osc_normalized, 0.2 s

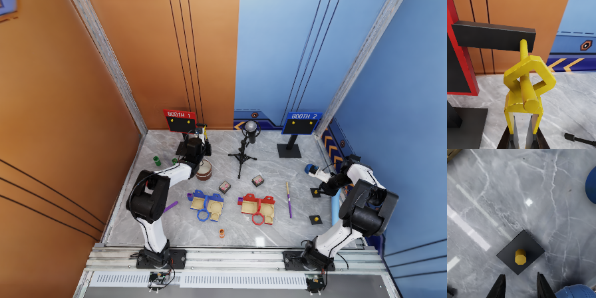R 300 -433 59, 17 17 -97, 73 -68 1, 30. L 517 148 163, 93 -18 -33, -16 -98 11, 19. Camera -122 41 892, 63 1 -78, 1 -100 -1

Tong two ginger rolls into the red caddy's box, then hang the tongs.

[0.000, 0.000, 0.000, 0.000, 0.000, 0.000, 0.35, 0.007, 0.010, -0.013, 0.026, -0.008, 0.000, 0.74]
